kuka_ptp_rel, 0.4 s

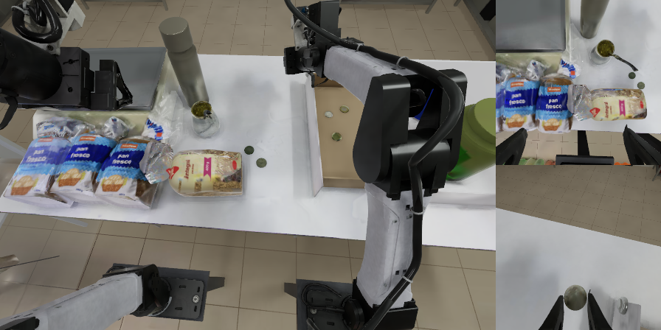R joints 10 135 110 -15 -7 -3, 624 -71 110, 73 27 -63, 31 -95 -4, 21. L joints 13 78 99 -84 6 11, 277 256 313, 47 0 -88, 2 -100 1, 92. Camera 52 -1 566, 44 6 -90, 8 -100 -3

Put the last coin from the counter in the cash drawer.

R: PTP_REL {A1 -5.78, A2 -6.43, A3 -7.41, A4 -0.62, A5 -4.07, A6 -3.27}
R: GRIP(16.9)
L: GRIP(91.8)
